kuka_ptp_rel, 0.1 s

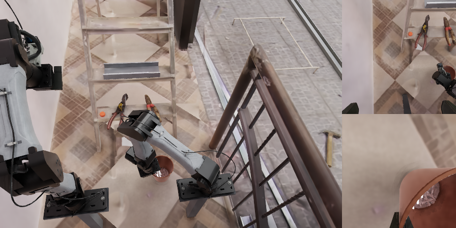R joints 50 165 60 16 14 37, 207 -46 129, 20 -14 -97, 20 -96 18, 5. L joints 12 77 99 -85 7 11, 273 270 741, 48 -2 -88, -1 -100 1, 92. Camera -255 4 1310, 55 -14 -82, -14 -99 7

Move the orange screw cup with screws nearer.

R: PTP_REL {A1 2.06, A2 1.87, A3 4.81, A4 -3.23, A5 0.21, A6 1.45}
R: GRIP(0.0)
